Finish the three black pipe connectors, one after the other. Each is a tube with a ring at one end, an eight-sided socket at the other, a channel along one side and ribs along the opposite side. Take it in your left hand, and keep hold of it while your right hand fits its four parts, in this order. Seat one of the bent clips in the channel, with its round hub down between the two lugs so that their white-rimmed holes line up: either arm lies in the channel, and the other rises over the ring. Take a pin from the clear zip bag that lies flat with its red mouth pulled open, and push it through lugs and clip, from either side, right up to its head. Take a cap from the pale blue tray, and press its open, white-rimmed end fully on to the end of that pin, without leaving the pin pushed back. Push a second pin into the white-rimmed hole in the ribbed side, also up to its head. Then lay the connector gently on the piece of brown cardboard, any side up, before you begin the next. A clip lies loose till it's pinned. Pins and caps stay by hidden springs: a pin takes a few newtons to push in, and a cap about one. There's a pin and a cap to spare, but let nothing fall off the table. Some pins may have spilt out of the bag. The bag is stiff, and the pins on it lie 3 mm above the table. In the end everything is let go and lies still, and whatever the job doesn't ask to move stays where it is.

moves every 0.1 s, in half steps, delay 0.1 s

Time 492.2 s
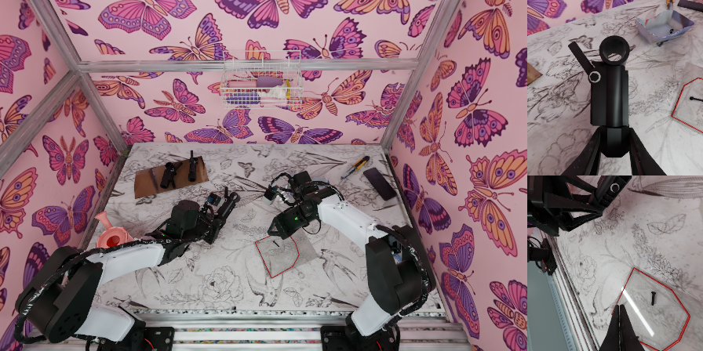C552 R504692345436577497556550566000 L461703363543560567584501446030

R502506494494500498500 L437488531494486506490
R502506494494500498500 L426486538493484507490
R502506494494500498500 L441482533496486507490
R502506494494500498500 L442484532494488506490
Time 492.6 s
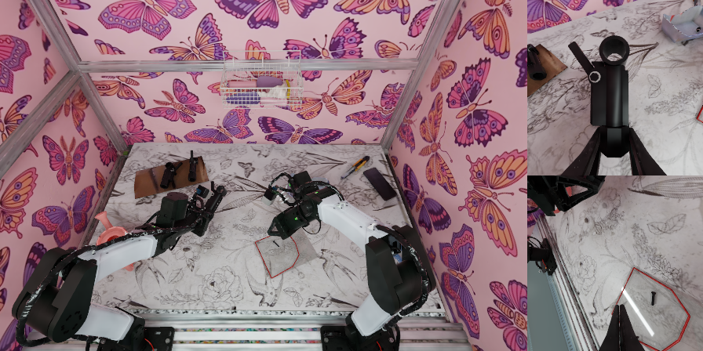C552 R504692345436577497556550566000 L450702368534564569589502454030

R502506494 L437490531493486507490
R500506496 L421492537491482506490
R498504499 L437496531494486506490
R498504499 L438506529491486506490
